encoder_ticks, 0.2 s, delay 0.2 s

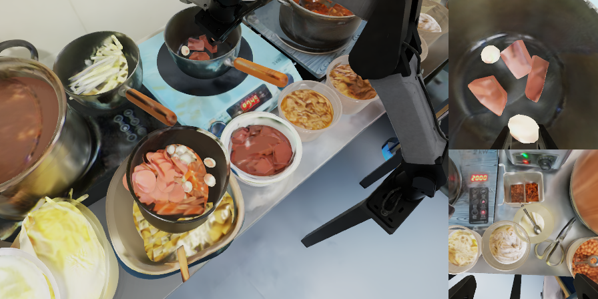R joints -13 75 98 -85 -6 -12, 267 -270 314, 46 2 -89, 1 -100 -1, 92. L joints 15 136 138 -73 8 0, 521 346 148, 34 -4 -94, 20 -97 11, 24. Camera 111 665 591, 34 -29 -89, -64 -76 0
1903,2906,3158,1080,1980,1912,92,2217,3595,3619,1223,2136,2052,24

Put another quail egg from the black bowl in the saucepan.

1903,2906,3158,1080,1980,1912,92,2216,3637,3655,1196,2131,2054,21
